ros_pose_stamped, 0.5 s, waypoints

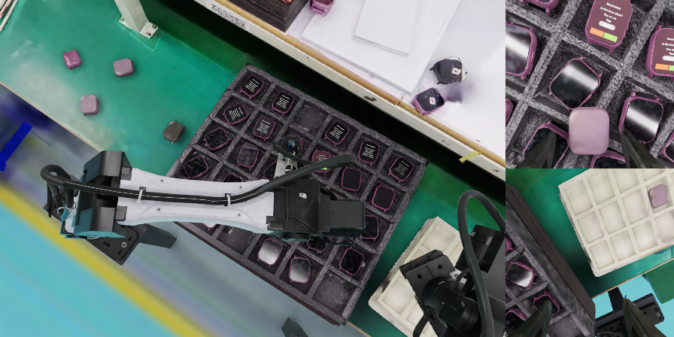R 250 -296 197, 21 -12 -97, -49 -87 0, 66. L 258 -17 122, 30 18 -94, 51 -86 -1, 59. Camera 118 -42 825, 21 14 -97, 56 -83 0
right_pose: {position: {x: 0.2503, y: -0.2960, z: 0.1968}, orientation: {x: 0.960, y: -0.251, z: 0.118, w: 0.032}}
right_gripper: {position: 0.0660}
left_pose: {position: {x: 0.2581, y: -0.0166, z: 0.1218}, orientation: {x: -0.949, y: -0.260, z: -0.170, w: 0.051}}
left_gripper: {position: 0.0595}

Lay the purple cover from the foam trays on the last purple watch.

right_pose: {position: {x: 0.2503, y: -0.2960, z: 0.1968}, orientation: {x: 0.960, y: -0.252, z: 0.118, w: 0.032}}
right_gripper: {position: 0.0667}
left_pose: {position: {x: 0.2565, y: -0.0157, z: 0.1179}, orientation: {x: -0.951, y: -0.255, z: -0.166, w: 0.054}}
left_gripper: {position: 0.0592}
